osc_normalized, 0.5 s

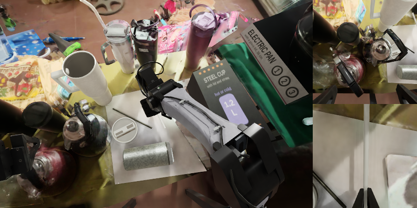R 427 -41 52, 27 8 -96, 27 -96 0, 6. L 279 279 323, 48 2 -88, 1 -100 -1, 92. Camera 179 -19 680, 38 -4 -92, -16 -99 -2

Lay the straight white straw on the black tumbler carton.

[-0.266, -0.123, 0.463, 0.005, -0.020, -0.003, 1.00, 0.000, 0.000, 0.000, 0.000, 0.000, 0.000, -1.00]
